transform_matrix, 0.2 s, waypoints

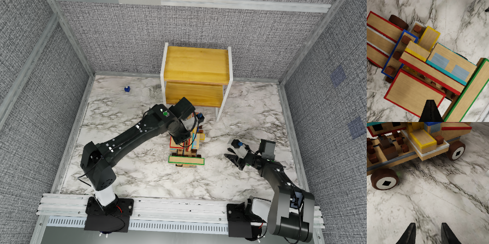R 252 -213 72, 44 72 -54, 86 -52 0, 31. L 277 -2 184, 16 -29 -94, -87 -49 0, 0. Camera -91 0 981, 48 0 -88, 4 -100 2
right matrix: 0.277 0.856 0.436 0.252 0.465 -0.516 0.719 -0.213 0.841 0.003 -0.541 0.072; gripper: 0.031
left matrix: 0.463 -0.871 0.163 0.277 -0.820 -0.491 -0.295 -0.002 0.337 0.003 -0.941 0.184; gripper: 0.000

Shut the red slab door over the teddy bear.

right matrix: 0.276 0.856 0.436 0.252 0.465 -0.516 0.719 -0.213 0.841 0.004 -0.541 0.072; gripper: 0.030
left matrix: 0.462 -0.872 0.162 0.277 -0.820 -0.490 -0.296 -0.002 0.337 0.003 -0.941 0.184
